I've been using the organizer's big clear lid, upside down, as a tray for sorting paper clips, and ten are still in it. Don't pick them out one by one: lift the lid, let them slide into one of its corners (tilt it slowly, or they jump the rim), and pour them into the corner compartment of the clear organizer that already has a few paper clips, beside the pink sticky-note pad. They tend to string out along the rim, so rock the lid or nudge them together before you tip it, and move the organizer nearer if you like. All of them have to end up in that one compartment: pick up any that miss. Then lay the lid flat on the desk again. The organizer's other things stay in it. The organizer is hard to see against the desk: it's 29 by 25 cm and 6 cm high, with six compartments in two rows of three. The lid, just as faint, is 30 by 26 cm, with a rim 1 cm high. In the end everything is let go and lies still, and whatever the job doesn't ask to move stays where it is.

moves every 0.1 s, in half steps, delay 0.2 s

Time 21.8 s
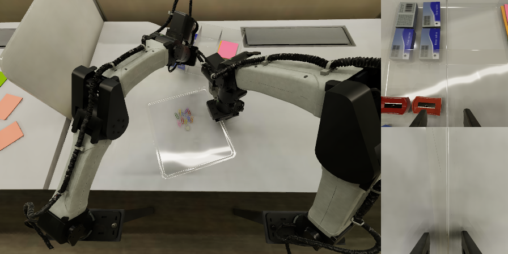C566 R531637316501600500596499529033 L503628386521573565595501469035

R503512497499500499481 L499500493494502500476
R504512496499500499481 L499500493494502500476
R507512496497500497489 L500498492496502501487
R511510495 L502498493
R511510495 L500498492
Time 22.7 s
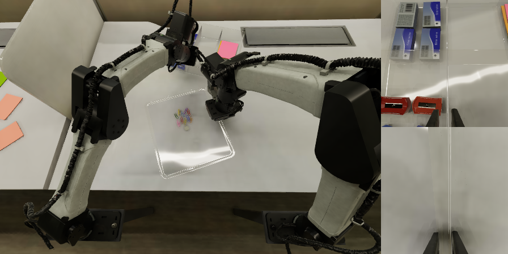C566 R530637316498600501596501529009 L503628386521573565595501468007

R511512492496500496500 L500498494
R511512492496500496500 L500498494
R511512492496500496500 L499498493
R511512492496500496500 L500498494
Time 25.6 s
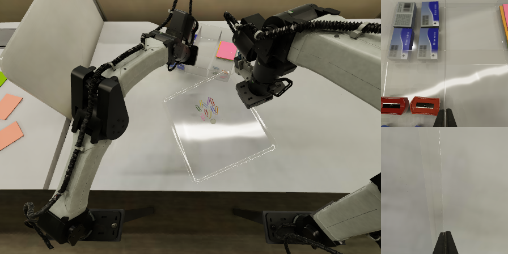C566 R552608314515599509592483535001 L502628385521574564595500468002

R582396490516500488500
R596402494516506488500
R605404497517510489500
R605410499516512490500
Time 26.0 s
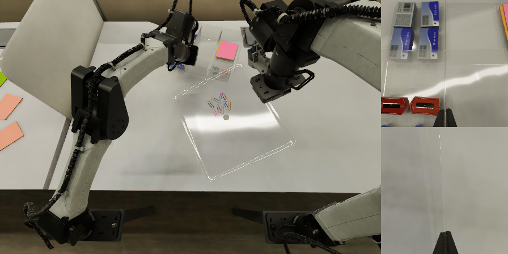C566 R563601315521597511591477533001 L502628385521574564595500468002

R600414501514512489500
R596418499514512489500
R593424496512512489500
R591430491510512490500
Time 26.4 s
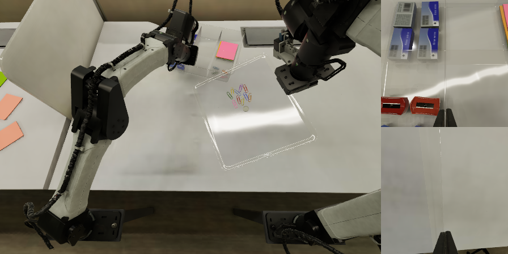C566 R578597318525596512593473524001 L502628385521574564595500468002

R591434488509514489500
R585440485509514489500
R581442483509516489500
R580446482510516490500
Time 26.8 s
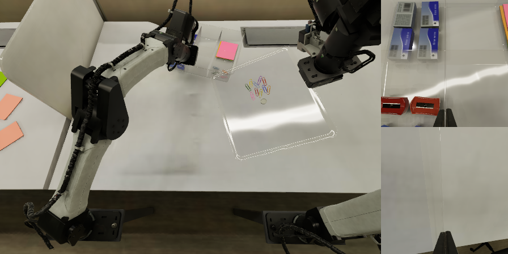C566 R591594319529595510594470515001 L502628385521574564595500468002

R580448485510518490500
R580450485509518489500 L497478491504502499498
R579452488509518489500 L496456484507506496498
R575458492509516489500 L492456480507510496498
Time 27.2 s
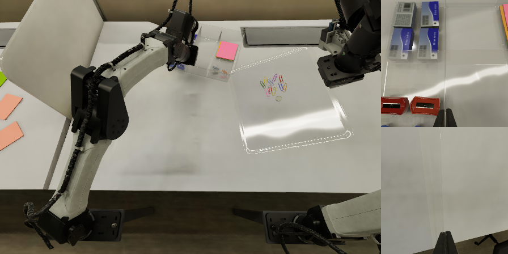C566 R602593317532595507595468504001 L502628385521574564595500468002

R572464492506516489500 L491452479507514496498
R564464494506514489500 L491456479507518496499
R560462496507512487500 L488456479510522496498
R552458494509512489500 L489456474511524495498
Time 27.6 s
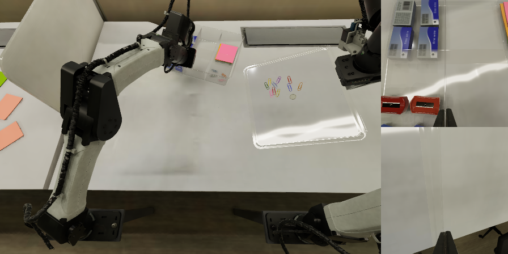C566 R611594316534594504594466496001 L500628382524575562593500464002

R548456495510510487500 L494456470511528495498
R545454498510510487500 L498454469511528495498
R545454498510510487500 L501452466511530495498
R547454500513512488500 L504452463513530493498
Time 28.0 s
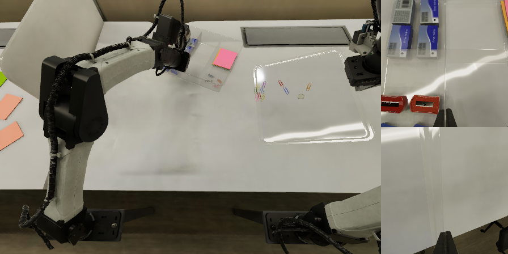C566 R617594316535594500593465491001 L497628377530575559589500454002

R547456497513514488500 L504452463513532493498
R545454498513512488500 L504452463513530493498
R544456500512512486500 L504452466513530490498
R538454502512512486500 L504454466513530490498
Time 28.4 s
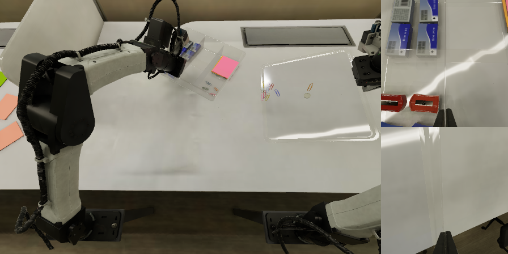C566 R622594315537593499592463487001 L494628371537576554582500443002

R535454502513512488500 L504454466513530490498
R528454503513510488500 L504454466513530490498
R525454503513510488500 L505454465513530490498
R521454505513508488500 L504456460510530490498
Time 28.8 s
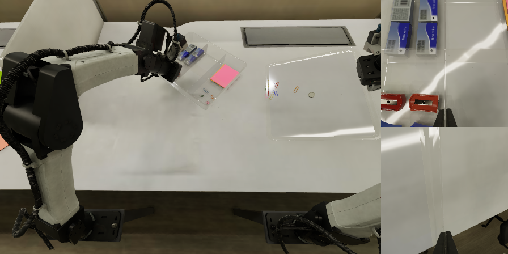C566 R626595315538592498591462484001 L492628365544576548574500432002

R518454507513508488500 L504460458507530490498
R517454509513508488500 L501464452504530490498
R515454510513506488500 L501468446500530492498
R514454509513506488500 L500472439497530491498
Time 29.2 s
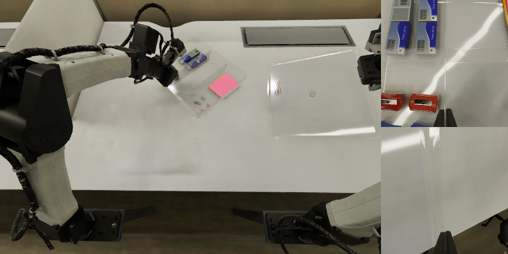C566 R626595316539592497590461483001 L491628360550576541564500423002

R514454509513506488500 L500474434496530493498
R513452510514506486500 L501474435496528493498
R511454512514506486500 L504472438496528490498
R510454513513504488500 L505470445496526490498
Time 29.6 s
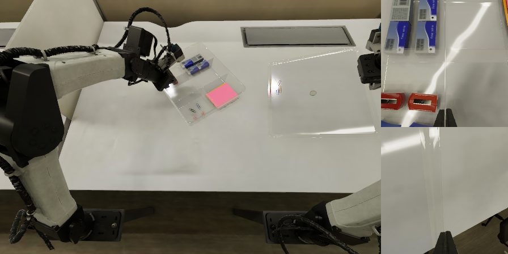C566 R627595317540591497590460482001 L489628354555576534553500415002

R508454514513504488500 L505470448497522489498
R507454513513504488500 L508470453497518489498
R507452510513504488500 L509470461497514489498
R508452509513504488500 L515476478497508489498
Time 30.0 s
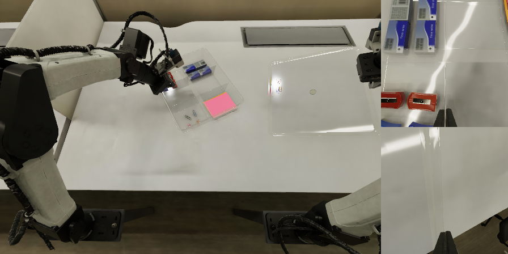C566 R628595318542591497589459481001 L488628349558577527543500410002

R510452507512504489500 L519480491500504489498
R508454506512504489500 L523484498502502487498
R508454506512502489500 L523486500502502487498
R506460503510502490500 L520486498500500489498
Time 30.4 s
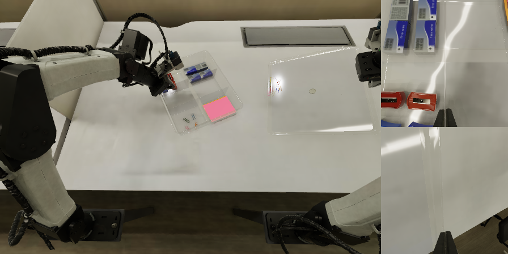C566 R628595319542591497589458481001 L488628347559577525539500408002

R506466503509502492500 L518486499500500489498
R506472503507502493500 L518486499500500489498
R506478503507500493500 L518488499500500489498
R506476503507500493500 L518486499500500489498
R504474502507500493500 L518486499500500489498
R504470499506500494500 L518486499500500489498
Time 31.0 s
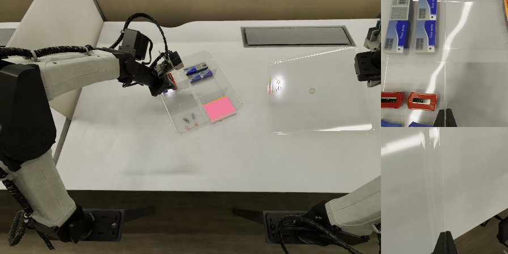C566 R628596320542590497589458481001 L488628347559577525539500408002

R504470499506500494500 L518486499500500489498
R504470499504500493500 L518486499500500489498
R503470497506500494500 L518488499500500489498
R503468497506500494500 L518488499500500489498
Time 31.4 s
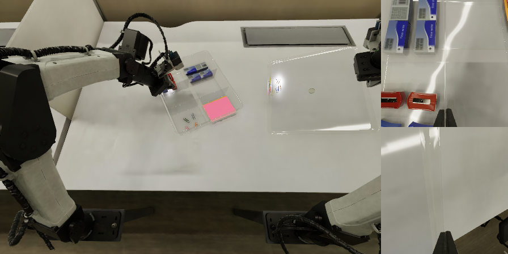C566 R628596320543590498589458481001 L488628347559577525539500408002

R503466497507500493500 L517488500502500490498
R503466497507500493500 L517488500502500490498
R503466497507500493500 L517488500502500490498
R503466497507500493500 L517488500500500489498
R503466497507500493500 L518488499500500489498
R503468497507500493500 L516488499502502490498
R503468497506500494500 L514488497500502492498
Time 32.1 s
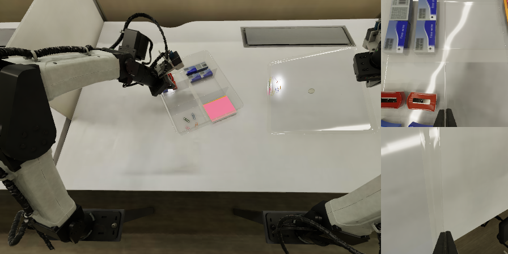C566 R628596320543590497589458481001 L488628348559576525540500408002

R503470497506500494500 L514488497500502492498
R503470497507500496500 L513490499500502492498
R503470497507500496500 L514490497500502492498
R503470497507500496500 L513488499500502492498
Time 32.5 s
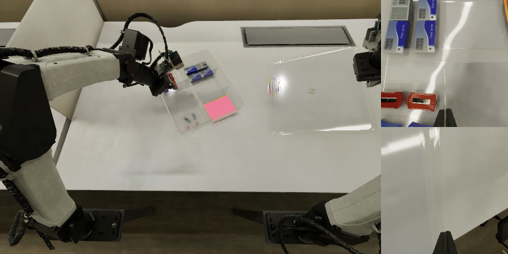C566 R628596320544590497588457481001 L489628348560576525540500408002

R503470497507500496500 L513490499500502492498
R503470497507500496500 L513490499500502492498
R503470497507500496500 L513490499500502492498
R503470497507500496500 L513488499500502492498
R501474499506500497500 L513490499502502493498
R501482499 L510490499502500493498
R500490500 L510492499
R500494497 L510492499
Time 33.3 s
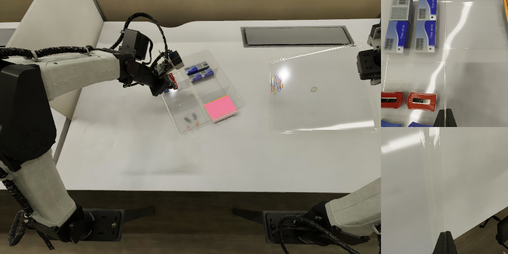C566 R628594320545589499588456480001 L489628347561575525539499408002

R500494497 L507492499
R500494497 L506492497
R500494497 L506492497
R500494497 L506490497
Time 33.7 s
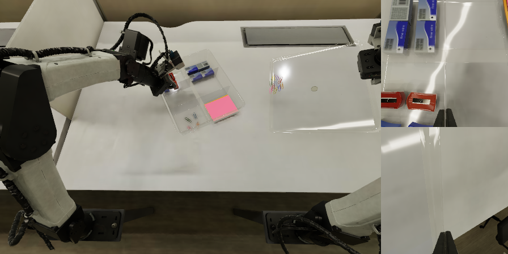C566 R628593320545589500587456480001 L489628348561575526539499408002

R500494497 L506492497
R500494500 L506492497
R500494500 L506490497
R500494500 L506490497
L506490497
L506492497
L506490497
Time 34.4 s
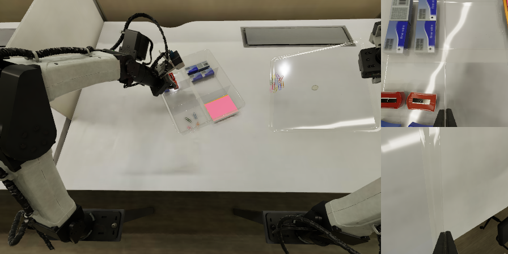C566 R628593320545589501587456479001 L490628348561575526539499408002

L506492497
R504496507508500503500 L506492497499500496533
R508492514518498507500 L506492497499500496533
R512498516524496516500 L500494500500500500523
R512510519526494527500 L493500504503498506500
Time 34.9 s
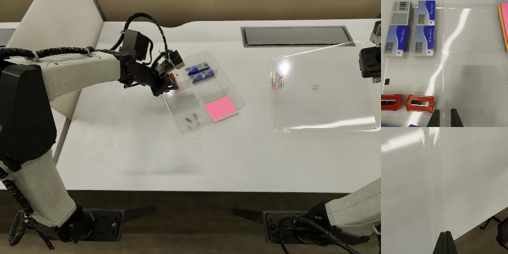C566 R628591320545589502587456479001 L491627347565572524538496408033

R512536521526492539500 L486496505503496509500
R509556530527488546500 L484492504503496511500
R501570538527484552500 L483472505503494511500
R495570544531482553500 L480450505504494510500
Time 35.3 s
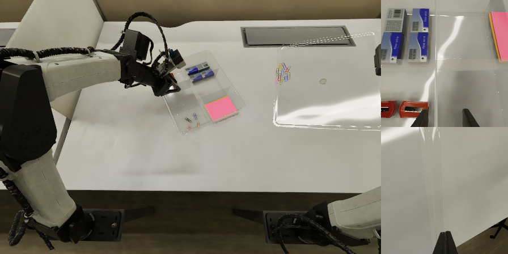C566 R632590320538592511590466475001 L492626346567571522537495407033

R492570549531482553500 L470426504507494510500
R488578551529482553500 L462406503508496509500
R485566548529484544500 L442406486507494507500
R482564545527486540500 L426420469504494507500
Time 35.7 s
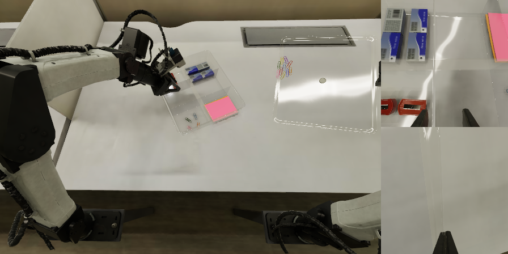C566 R635597321518596522596487476001 L492623345567572521537493407033

R481558538519488532500 L428450472501494510500
R485540534519490523500 L422468464503494509500
R488526531519492517500 L419474464506492506500
R490526524517494515500 L422478464508492506500
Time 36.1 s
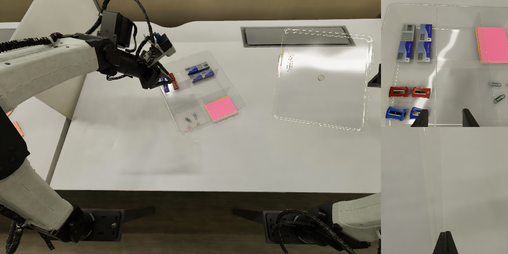C566 R634600324506595531598501479001 L486611343569569524538494408033

R491520520517494512500 L414462474517492503500
R493514518517494512500 L413456478525492501500
R493508518515494510500 L418464481525492501500
R493504518517496509500 L417468477523492500500
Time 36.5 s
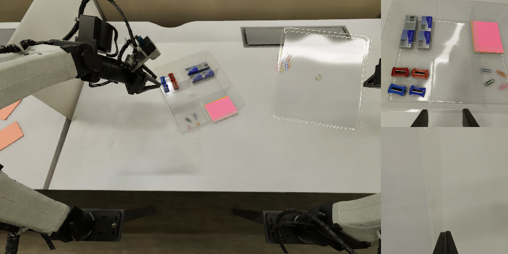C566 R633603325503594534598504480001 L476608336570566527542493409033

R491504517517496509500 L419472470518492502500
R490506515517496509500 L417478463514492503500
R491506517515496510500 L416480453510492502500
R493508515515496510500 L419486444504492502500
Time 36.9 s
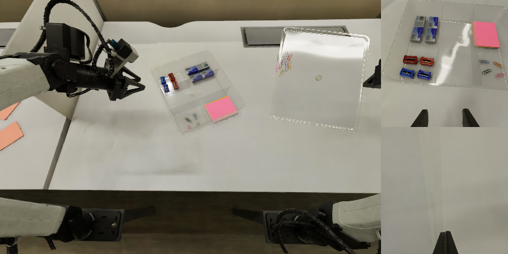C566 R633603325504593536598503481001 L464603331572560535546496411033

R493508515515496510500 L421494435499494501500
R493508515515496510500 L419494433499494501500
R493506515515496510500 L418492435500494500500
R491506517515494510500 L426492438501494499500
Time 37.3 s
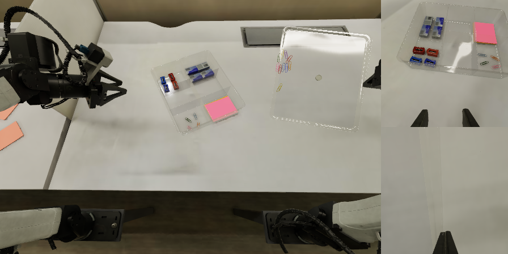C566 R634603325504593538598504481001 L452600325573555540550496414033

R490508515515494510500 L429490438501494499500
R491508514515494510500 L432488435503496497500
R491508514515496510500 L435490438501496499500
R493506515515496510500 L433490439501496499500
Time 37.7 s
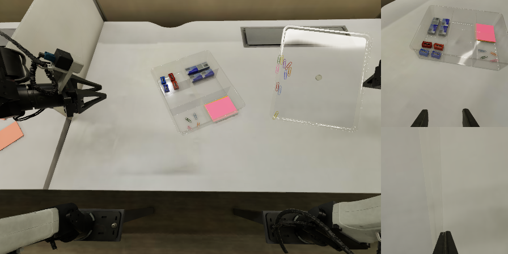C566 R633603325504592539598504481001 L439596319573549547555497417033

R491506517515496510500 L432488441500498497500
R491506517515496510500 L436484448500498497500
R493506515515496510500 L440484452502500496500
R493506515515496510500 L452492449497502494500
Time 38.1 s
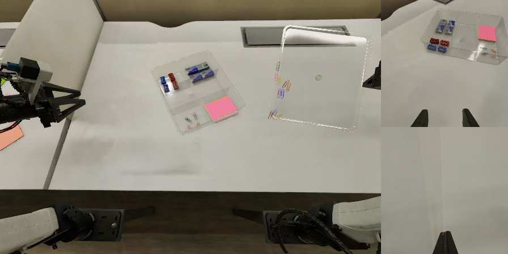C566 R634603326504591540598504481001 L429594314573545552559498419033

R493506515515496510500 L464498451494502494500
R491506514515496510500 L477496456493502496500
R491506514515494510500 L487494460493504498500
R491506514515494510500 L495498466494504503500
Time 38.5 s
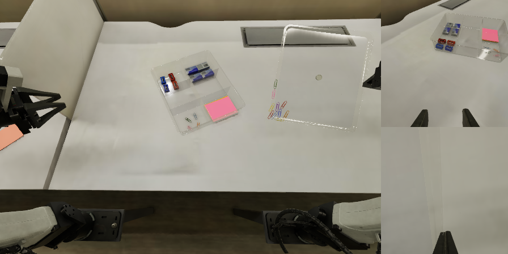C566 R634603326504591542598504481001 L419592310572540556562499421033

R491506517517494509500 L502502473493506507500
R491506517517496509500 L506506475491506505500
R490506515517496509500 L506506478490504504500
R491504517517496509500 L506506478489504503500
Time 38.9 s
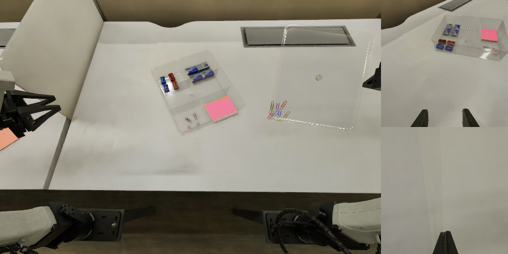C566 R634603325504590543598505481001 L418591308572539557561501421033

R491504517515496510500 L506506478487504504500
R493504515515496510500 L506506478486502503500
R493504515515496510500 L506506478486502503500
R493506515514496509500 L505506476486502503500
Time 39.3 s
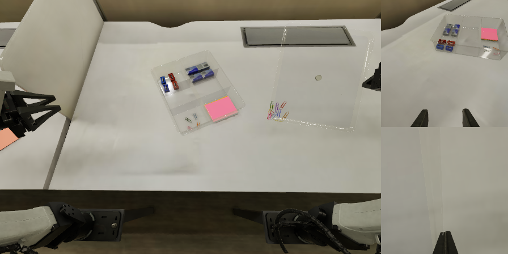C566 R633603326504589545598505482001 L418591308572539557561502421033

R493504515514494509500 L505506476486502503500
R491506514515494510500 L505506476486502503500
R491506514515494510500 L506506478486502503500
R491506514515494510500 L506506478486502503500
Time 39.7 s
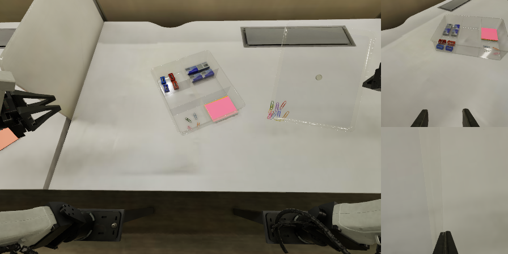C566 R634603326504589546598505482001 L418591308572539557561502421033

R491504517514494509500 L506506478486502503500
R491504517514494509500 L505506476486502503500
R490504515515494507500 L505506476486502503500
R490504515515494507500 L506506478489502503500
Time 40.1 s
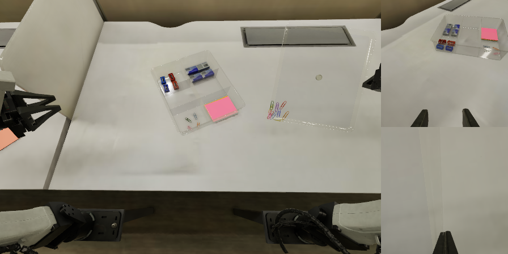C566 R634603326504588546598505482001 L418591308572539557561502421033

R490504515515494510500 L505506479489502503500
R491504517515494510500 L505506479489502503500
R491504517515494510500 L505506479489502503500
R493506515514494509500 L505506479489502503500
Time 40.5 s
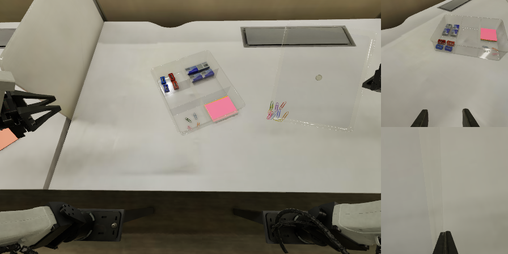C566 R633603326504588548598505482001 L418591308573539556561502421033

R491504514514494509500 L505506479489502503500
R491504514514494509500 L503506480489502503500
R491504514515494507500 L502504484490502504500
R491504514515494507500 L502502490494502503500
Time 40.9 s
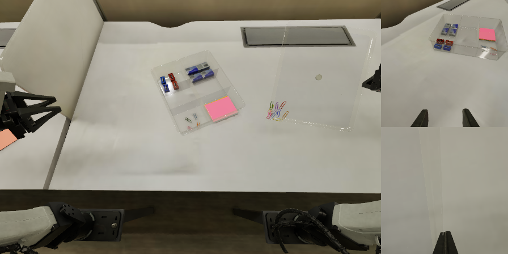C566 R634603326504588548598505482001 L418592307573540555560500420033

R491504514514494509500 L500500494
R493504515515494510500 L499498496
R493504515515494510500 L499498496
R493504515517494509500
